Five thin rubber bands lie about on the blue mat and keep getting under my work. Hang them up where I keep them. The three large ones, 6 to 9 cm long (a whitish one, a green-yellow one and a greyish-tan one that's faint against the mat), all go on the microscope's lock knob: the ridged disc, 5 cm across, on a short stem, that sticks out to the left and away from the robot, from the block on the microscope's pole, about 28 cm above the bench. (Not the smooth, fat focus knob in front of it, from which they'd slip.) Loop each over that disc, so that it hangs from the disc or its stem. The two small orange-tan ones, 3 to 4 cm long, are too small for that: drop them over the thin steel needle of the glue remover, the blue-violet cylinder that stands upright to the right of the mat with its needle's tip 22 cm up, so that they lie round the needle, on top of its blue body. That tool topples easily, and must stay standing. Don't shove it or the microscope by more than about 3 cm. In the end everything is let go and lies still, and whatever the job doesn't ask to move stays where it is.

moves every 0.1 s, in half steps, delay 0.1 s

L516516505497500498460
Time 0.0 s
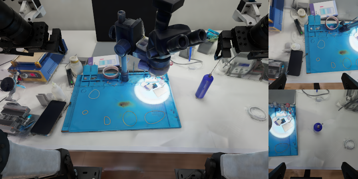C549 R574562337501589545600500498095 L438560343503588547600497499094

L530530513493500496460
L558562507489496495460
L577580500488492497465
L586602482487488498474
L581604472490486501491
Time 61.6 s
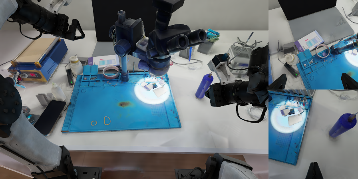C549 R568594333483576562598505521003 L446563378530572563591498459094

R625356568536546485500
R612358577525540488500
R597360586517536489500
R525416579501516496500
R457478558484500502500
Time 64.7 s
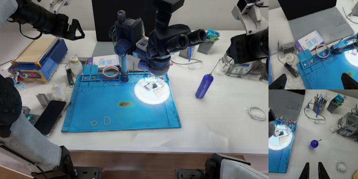C549 R570557338501568573597482515017 L446563378530572563591498459094

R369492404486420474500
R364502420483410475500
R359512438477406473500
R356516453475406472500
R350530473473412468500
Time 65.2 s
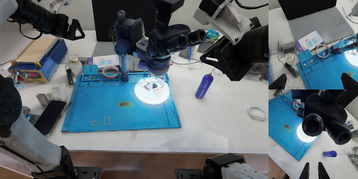C549 R540548321466568565568469567017 L446563378530572563591498459094

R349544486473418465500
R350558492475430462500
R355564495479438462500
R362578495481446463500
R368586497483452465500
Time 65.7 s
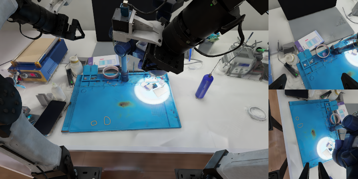C549 R505555320454583530517474595017 L446563378530572563591498459094

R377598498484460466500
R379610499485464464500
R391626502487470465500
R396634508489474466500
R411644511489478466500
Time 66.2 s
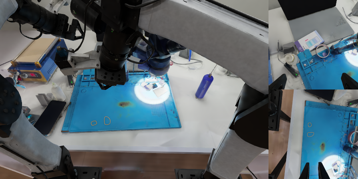C549 R478575321466594510487484598017 L446563378530572563591498459094

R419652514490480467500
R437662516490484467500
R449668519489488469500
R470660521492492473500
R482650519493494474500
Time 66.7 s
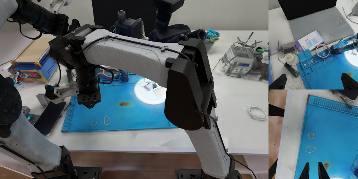C549 R462604325483599501476495597017 L446563378530572563591498459094

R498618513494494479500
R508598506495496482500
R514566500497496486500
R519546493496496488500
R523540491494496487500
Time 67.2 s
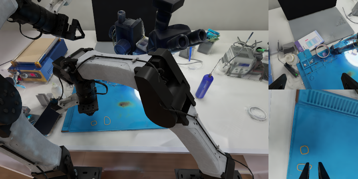C549 R457620328487599500475496597017 L446563378530572563591498459094

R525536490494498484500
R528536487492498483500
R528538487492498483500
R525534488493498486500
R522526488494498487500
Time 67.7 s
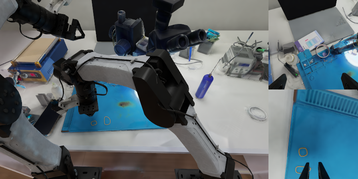C549 R458622328489599500474497597017 L446563378530572563591498459094

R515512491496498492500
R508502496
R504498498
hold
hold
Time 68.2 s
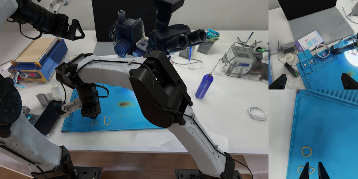C549 R460625327493600498473500596017 L446563378530572563591498459094

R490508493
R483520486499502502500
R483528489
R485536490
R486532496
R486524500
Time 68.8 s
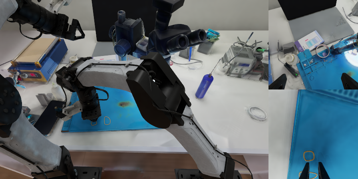C549 R460629326495600497473502596017 L446563378530572563591498459094

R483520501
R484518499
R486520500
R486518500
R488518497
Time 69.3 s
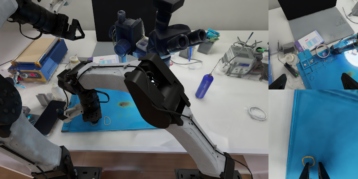C549 R460631326495600497473501596017 L446563378530572563591498459094

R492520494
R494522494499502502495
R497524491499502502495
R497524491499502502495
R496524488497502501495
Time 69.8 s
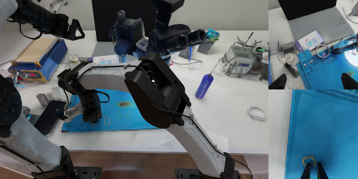C549 R460631326494600498473500596013 L446563378530572563591498459094

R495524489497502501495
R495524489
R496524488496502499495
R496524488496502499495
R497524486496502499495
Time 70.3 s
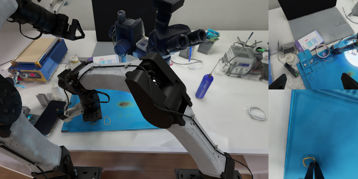C549 R460631327493600499473499596002 L446563378530572563591498459094

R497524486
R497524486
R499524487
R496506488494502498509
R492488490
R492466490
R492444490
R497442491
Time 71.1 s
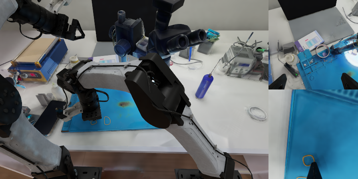C549 R459629327494600499473500596000 L446563378530572563591498459094

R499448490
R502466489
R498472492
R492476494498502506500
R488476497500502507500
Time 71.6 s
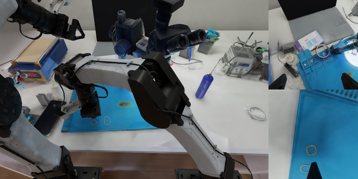C549 R461625326496600497473502596000 L446563378530572563591498459094

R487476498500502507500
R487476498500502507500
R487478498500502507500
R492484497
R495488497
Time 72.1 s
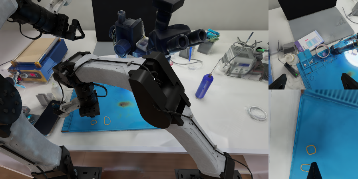C549 R460623326495600497473502596000 L446563378530572563591498459094

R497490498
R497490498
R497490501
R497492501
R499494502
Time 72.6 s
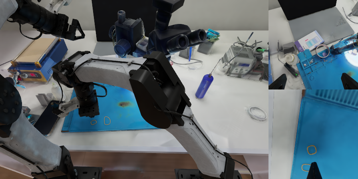C549 R459622325494600496474502597000 L446563378530572563591498459094

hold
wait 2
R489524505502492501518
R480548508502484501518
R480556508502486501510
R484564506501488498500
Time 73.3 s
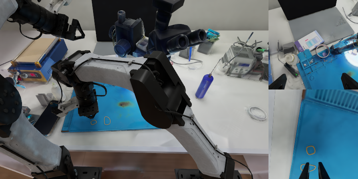C549 R458622326492600498472500596017 L446563378530572563591498459094

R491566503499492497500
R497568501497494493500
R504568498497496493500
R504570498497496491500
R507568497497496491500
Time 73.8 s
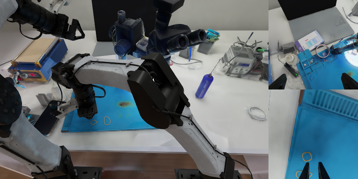C549 R456625327490599499469498595017 L446563378530572563591498459094

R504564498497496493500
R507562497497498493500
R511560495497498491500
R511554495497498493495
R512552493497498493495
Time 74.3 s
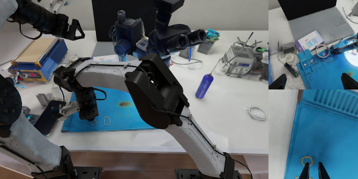C549 R456628327490600498469499595016 L446563378530572563591498459094

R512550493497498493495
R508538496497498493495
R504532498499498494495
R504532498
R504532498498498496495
